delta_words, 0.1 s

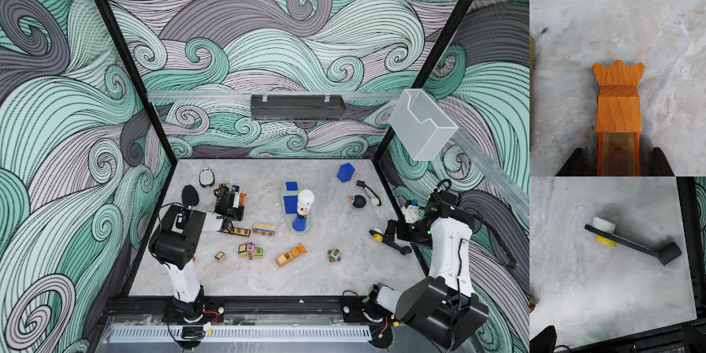R 480 706 327, 4 98 22, 96 2 -26, 95. L -126 854 547, 14 71 69, 98 0 -19, 53. Camera 869, 0 75 66, 100 0 0

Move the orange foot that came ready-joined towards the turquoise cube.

R right 2 up 5 away 4 tipaway 1 tipright 1 close 1 L right 1 up 1 away 4 cw 1 open 1
